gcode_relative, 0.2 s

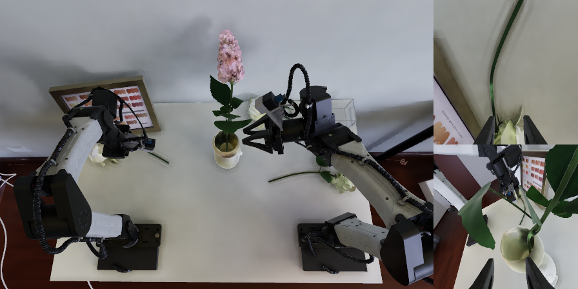R 246 -52 234, -1 96 -27, 89 -12 -45, 35. L 263 328 77, -1 1 -100, -100 7 1, 31. Camera -4 -2 910, 32 4 -95, 0 -100 -4

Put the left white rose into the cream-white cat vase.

T1 G91 G1 X0.0 Y0.0 Z0.0 A0.0 B0.0 C0.0 S36.1
T2 G91 G1 X2.3 Y9.1 Z-0.4 A-1.3 B0.3 C2.6 S32.2
